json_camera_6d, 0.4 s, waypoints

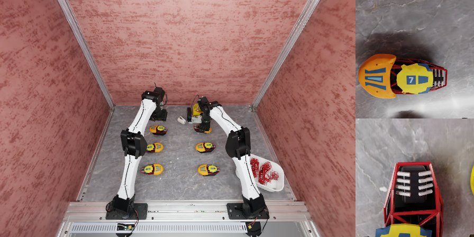R 171 51 1024, -5 46 89, 12 -88 46, 74. L -117 12 953, 4 48 87, 99 8 -9, 63. Camera 888, 1 -63 -77
{"right": {"position": [0.171, 0.051, 1.024], "rotation": [-0.992, -0.127, 0.013, 0.118, -0.878, 0.465], "gripper": 0.074}, "left": {"position": [-0.117, 0.012, 0.953], "rotation": [0.113, -0.872, 0.477, 0.993, 0.079, -0.092], "gripper": 0.063}}

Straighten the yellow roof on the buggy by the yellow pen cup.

{"right": {"position": [0.169, 0.054, 1.028], "rotation": [-0.992, -0.122, 0.018, 0.116, -0.875, 0.470], "gripper": 0.074}, "left": {"position": [-0.117, 0.011, 0.952], "rotation": [0.113, -0.873, 0.474, 0.992, 0.075, -0.098], "gripper": 0.064}}
